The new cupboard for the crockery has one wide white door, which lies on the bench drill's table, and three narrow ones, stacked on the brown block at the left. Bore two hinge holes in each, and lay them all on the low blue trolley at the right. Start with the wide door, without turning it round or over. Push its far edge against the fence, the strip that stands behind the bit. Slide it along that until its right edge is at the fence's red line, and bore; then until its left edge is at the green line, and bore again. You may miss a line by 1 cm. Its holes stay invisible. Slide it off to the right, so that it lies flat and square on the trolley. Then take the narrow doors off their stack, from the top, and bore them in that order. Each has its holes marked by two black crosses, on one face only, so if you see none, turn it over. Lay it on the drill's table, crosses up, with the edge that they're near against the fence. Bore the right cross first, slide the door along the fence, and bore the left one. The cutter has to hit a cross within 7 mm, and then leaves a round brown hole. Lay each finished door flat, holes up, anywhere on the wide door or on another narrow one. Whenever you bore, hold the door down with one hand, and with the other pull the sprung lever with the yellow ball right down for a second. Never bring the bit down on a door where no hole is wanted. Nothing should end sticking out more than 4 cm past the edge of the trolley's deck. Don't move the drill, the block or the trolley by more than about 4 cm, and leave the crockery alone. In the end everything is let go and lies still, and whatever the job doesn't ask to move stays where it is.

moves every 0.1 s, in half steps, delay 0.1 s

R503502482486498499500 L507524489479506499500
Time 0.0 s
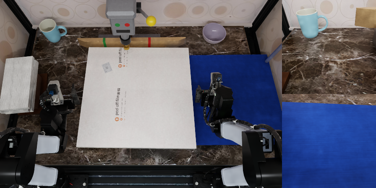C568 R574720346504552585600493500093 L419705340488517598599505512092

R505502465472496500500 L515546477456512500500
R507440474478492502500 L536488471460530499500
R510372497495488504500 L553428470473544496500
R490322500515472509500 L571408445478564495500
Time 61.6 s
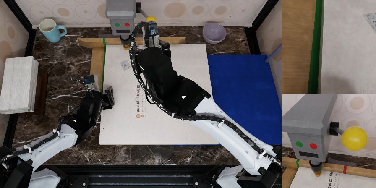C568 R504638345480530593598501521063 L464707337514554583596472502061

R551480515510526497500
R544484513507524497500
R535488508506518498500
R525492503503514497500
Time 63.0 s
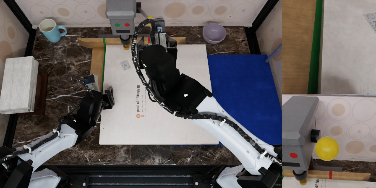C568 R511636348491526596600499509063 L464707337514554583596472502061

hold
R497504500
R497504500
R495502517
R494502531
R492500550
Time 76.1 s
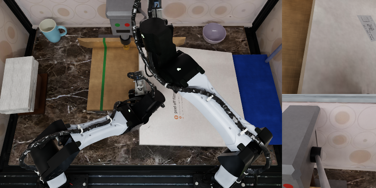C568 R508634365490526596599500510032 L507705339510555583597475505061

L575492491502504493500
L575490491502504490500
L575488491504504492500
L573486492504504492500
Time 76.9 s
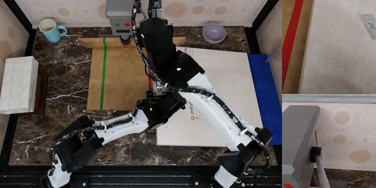C568 R508634365490526596599500510032 L524708340510556582597476505061

L578482488505504491500
L580482487504504489500
L583484484504506489500
L584484483503506487500
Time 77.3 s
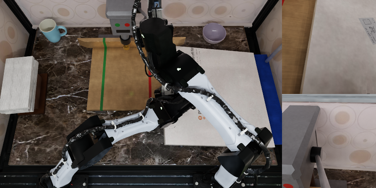C568 R508634365490526596599500510032 L531708341508556583597477506061

L586484482501506489500
L585484480501508489500
L583484479500508490500
L552502481
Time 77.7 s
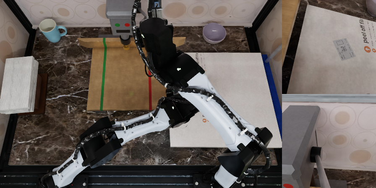C568 R508634365490526596599500510032 L544704340514552584595470503061

L522528490495500509500
L499548493491498518500
L494548492491498518500
L491538492493500516500
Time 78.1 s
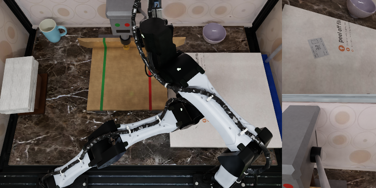C568 R508634365490526596599500510032 L552702339518551584594466501061

L490530490494500515500
L488526492496500514500
L490528490494500512500
L488530492496500514500
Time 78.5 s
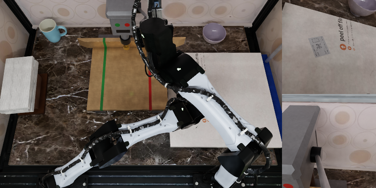C568 R508634365490526596599500510032 L552703339517551584594466501061

L488530492496500514500
L488526494496500511500
L489522496498498510500
L493514498498498507500
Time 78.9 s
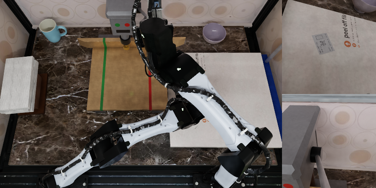C568 R508634365490526596599500510032 L551705339515553583595470502061

L496508498
hold
L501492502
L501486502
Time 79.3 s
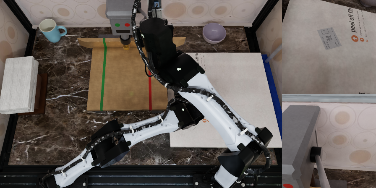C568 R508634365490526596599500511032 L550708338513556582596474503061

L501488502
L501490502
L501492502
L503492500
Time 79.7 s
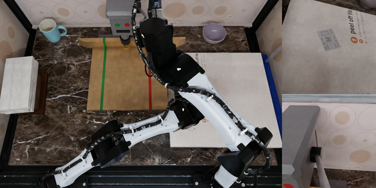C568 R508634365490526596599500511032 L550707339513555583596473503061

L502494499
L500496500
L500496500
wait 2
L499492486490530513531
L497488471480560526531
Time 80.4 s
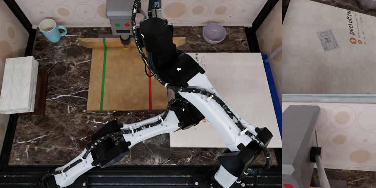C568 R508634365490526596599500511032 L550707338513555583596473502067

L457442478476568527518
L422380496478564518500
L378364509485534510500
L350384503491512508500
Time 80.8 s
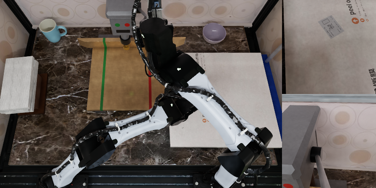C568 R508634365490526596599500511032 L542701336524566572597485482091

L337444483489494514500
L332494471485484520500
L331508472485476520500
L320502478488468517500
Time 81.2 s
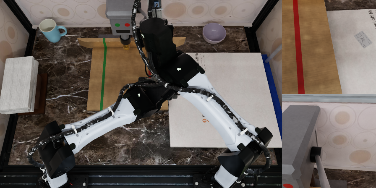C568 R508634365490526596599500511032 L517688336518568571598488486091

L314482486493462513500
L314474486494460512500
L315474485496460511500
L317482484494462512500
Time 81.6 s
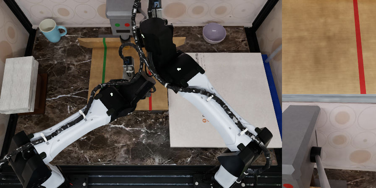C568 R508634365490526596599500511032 L490684335501571571600494505091

L317490494496458514500
L320492504496456514500
L324504524496452514500
L325514539493450513500
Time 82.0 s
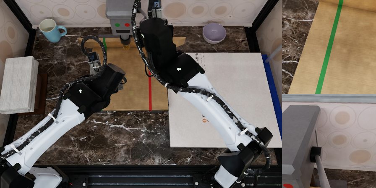C568 R508634365490526596599500511032 L462680337482570569596497528091

L330522548493448513500
L335526554491448515500
L342526559490448513500
L344520562492448512500
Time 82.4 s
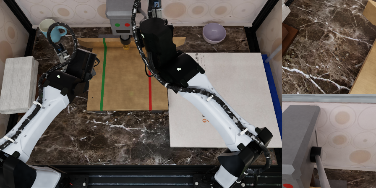C568 R508634365490526596599500511032 L433682346458569559583503556091

L345514556492446512500
L344514552490446513500
L347518552490446510500
L347520552490448510500
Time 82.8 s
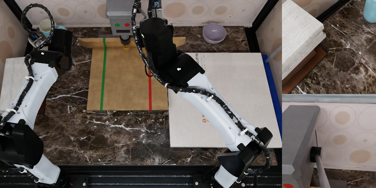C568 R508634365490526596599500511032 L408683358440568542562507578091

L373516546493456508500
L399514538495466507500
L444512514494480505500
L475510497491490502500
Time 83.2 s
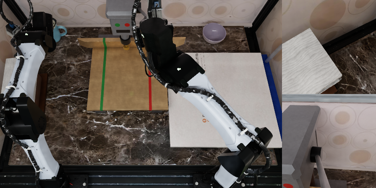C568 R508634365490526596599500511032 L387684369429565528543508590091

L493512485490496500500
L496512488490498500500
L497514490493498501500
L495514491493498501500
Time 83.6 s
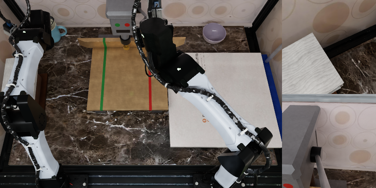C568 R508634365490526596599500511032 L386684369428565526541509591091

L497512493493498501500
L498512494493500501500
L500510497
hold
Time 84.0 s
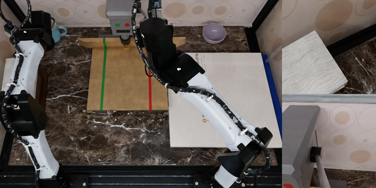C568 R508634365490526596599500511032 L385686368428565523540511591091

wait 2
L484504500503496500500
L469510500503490500500
L445522498503484500500
L423532498503478500500
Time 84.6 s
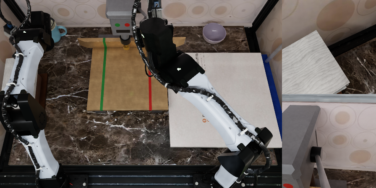C568 R508634365490526596599500511032 L384687367428566522539512591091

L413532501507476499500
L413526507511474501500
L429534508513478500500
L445546508511480501500
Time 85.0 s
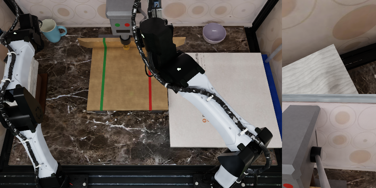C568 R508634365490526596599500511032 L370693366426566512527513596091

L473556501506486501500
L490560498500490500500
L499552496
L499540496
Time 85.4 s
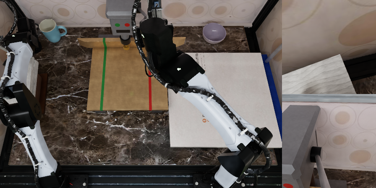C568 R508634365490526596599500511032 L365700366425566508520512597091

L500526484
L501518473
L506514454
L510516436501500492500
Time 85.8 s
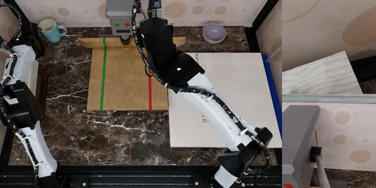C568 R508634365490526596599500511032 L365703364422562507518512598091

L512516426500502490500
L513518420498502488500
L510518430496502488500
L507518442496502488500
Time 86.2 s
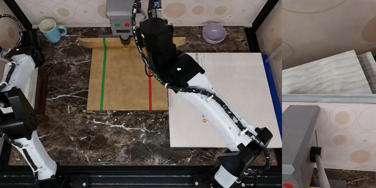C568 R508634365490526596599500511032 L366702355421561509518509598091

L507518461494502489500
L506518469493502488500
L504494492493502488500
L502470509491502489500
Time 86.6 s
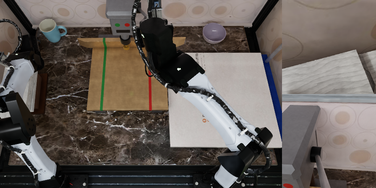C568 R508634365490526596599500511032 L367702352422561509518508598091

L501434517494508489500
L504414520497516493500
L511410501493534501468
L515406490493552511468
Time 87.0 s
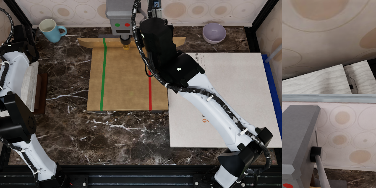C568 R508634365490526596599500511032 L366692355422562510521509597085

L529412456487572526482
L541418436483586539500
L547442431476598550500
L550456444474604557500
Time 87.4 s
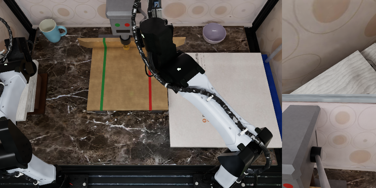C568 R508634365490526596599500511032 L370685342422557526547526584061

L554472456474610560500
L560478459472614561500
L564478458476618563500
L573478456478624562500
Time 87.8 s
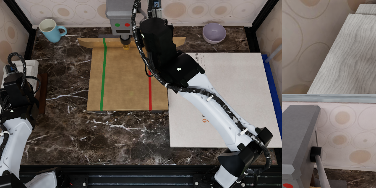C568 R508634365490526596599500511032 L378688326430549552571554545061

L580466459486628568500
L588456459492632576500
L571458458492626589500
L559470455491620600500
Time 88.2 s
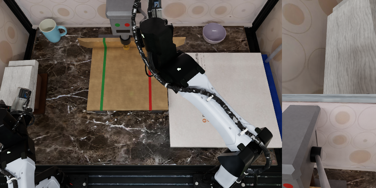C568 R508634365490526596599500511032 L383686313449538577563577504061

L521510450483600594500
L499544444479586582500
L493544457485570561500
L496532473492558545500
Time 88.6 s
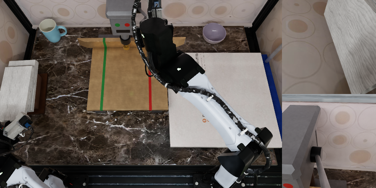C568 R508634365490526596599500511032 L375689299461534585529593476061

L520502499502550534500
L529478510509540526500
L531466516512530521500
L526466513513524516500
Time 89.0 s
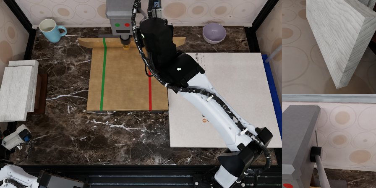C568 R508634365490526596599500511032 L373696296471537588516593467061

L522470511512518511500
L520472509512516508500
L516474507511514507500
L512480506508512504500
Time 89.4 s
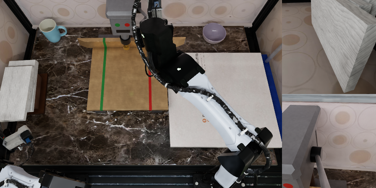C568 R508634365490526596599500511032 L375694296473534590510594468061

L508488507504508502500
L504492505501506502500
L501494502
L500496500
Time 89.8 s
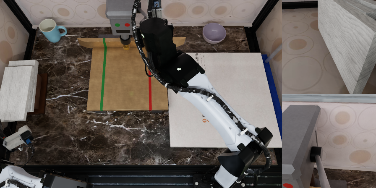C568 R508634365490526596599500511032 L376692297476530592508595471061

hold
hold
hold
L490488503511506520500
L481476508523512538500
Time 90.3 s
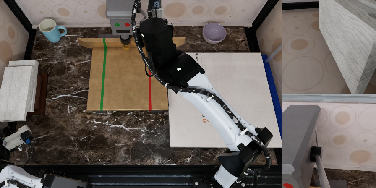C568 R508634365490526596599500511032 L376691297476529593506596471061

L477522503524510530500
L477574493520504509500
L496596501512504490500
L513584516507506484500
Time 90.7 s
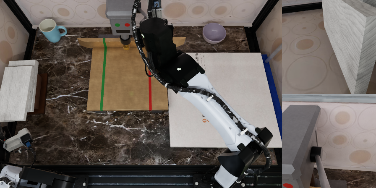C568 R508634365490526596599500511032 L372698298478520596499598480061

L513538536506506495500
L509508546507504502500
L499498550505496503500
L492500548503490500500
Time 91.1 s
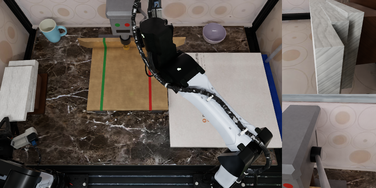C568 R508634365490526596599500511032 L375706304486518597503598482061

L488504536500486497500
L482504522499486498500
L479504509499484498500
L481506502499486498500
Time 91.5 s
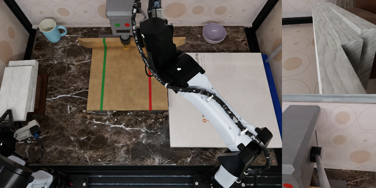C568 R508634365490526596599500511032 L375705310486517598502599483061

L487508497499488496460
L489510496499490496460
L492510496498492494460
L493510495497492497478
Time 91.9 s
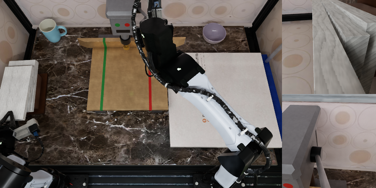C568 R508634365490526596599500511032 L374705311484516597502599484022

L493512495496492495479
L496516495495494494480
L498518494493494495480
L498518494493494495490
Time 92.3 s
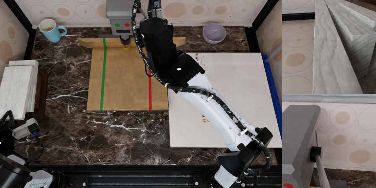C568 R508634365490526596599500511032 L374704311484515598501599485021

L498518494493494495490
L501522494494496489490
L502526493493496485490
L505514493495496478490
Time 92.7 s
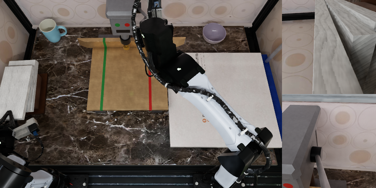C568 R508634365490526596599500511032 L374704311484515598501599485021

L508502494498496468490
L513466494501496453490
L519432495506496441490
L534394504512502426490
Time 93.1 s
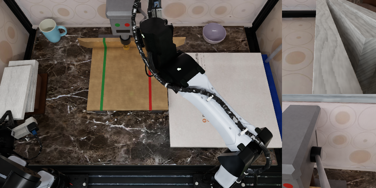C568 R508634365490526596599500511032 L375700310482516597509599485019

L550374511514508416482
L562360522516512412482
L573354526519514412483
L578374529518510408490
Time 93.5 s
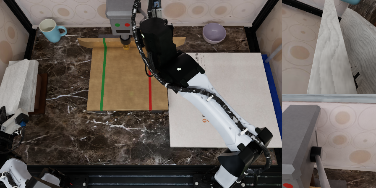C568 R508634365490526596599500511032 L380686311484521597547588489018

L578394529517508406490
L579408531516506405490
L575408532517504406490
L575398532518502411490
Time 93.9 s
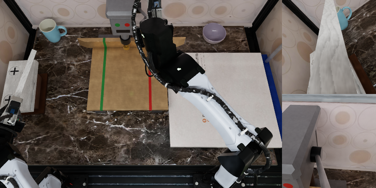C568 R508634365490526596599500511032 L391681315495528596585552489018

L576388534521502411490
L582386531520506414490
L586388530518510414490
L582392531513516415490
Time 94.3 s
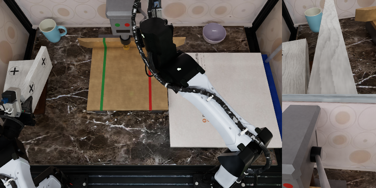C568 R508634365489526596599500511032 L403681318507535594600503492018

L578390532509520416490
L572390535507524417490
L576390534508528414490
L581394530508534414490
